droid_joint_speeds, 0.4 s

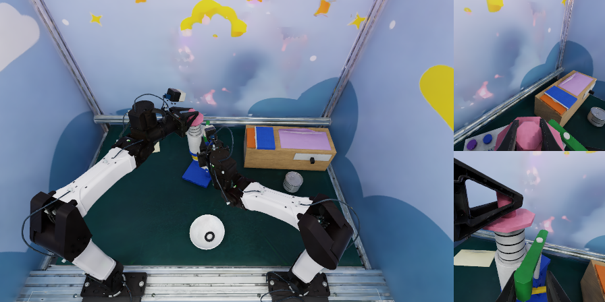R joints 50 93 62 28 32 -1, 391 3 308, 96 28 -4, 28 -96 2, 31. L joints -22 94 81 5 21 2, 454 54 373, 72 -68 -11, -69 -73 0, 22. Camera -131 -47 880, 63 -2 -77, -1 -100 2

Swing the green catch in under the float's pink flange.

[-0.15, -0.10, -0.10, -0.01, -0.33, -0.01, 0.68, -0.01, 0.00, 0.01, 0.00, -0.01, 0.00, 0.81]
